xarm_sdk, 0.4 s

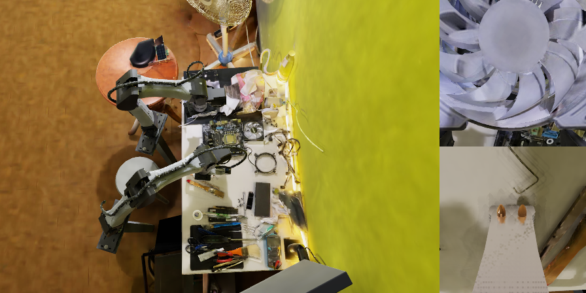R 289 98 48, -13 -3 -99, 23 -97 0, 33. L 204 348 106, -12 16 -98, 83 56 -1, 85. Camera 437 -119 1255, -9 28 -96, 96 29 0
right.set_servo_cartesian([288.9, 98.2, 47.5, -179.8, 7.9, 13.3])
right.set_gripper_position(301)
left.set_servo_cartesian([204.1, 348.3, 105.7, -179.5, -11.3, 124.2])
left.set_gripper_position(772)

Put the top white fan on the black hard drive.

right.set_servo_cartesian([291.8, 102.5, 139.5, -176.9, -4.7, 14.0])
right.set_gripper_position(0)
left.set_servo_cartesian([189.2, 364.7, 103.3, -179.7, -10.0, 116.7])
left.set_gripper_position(768)
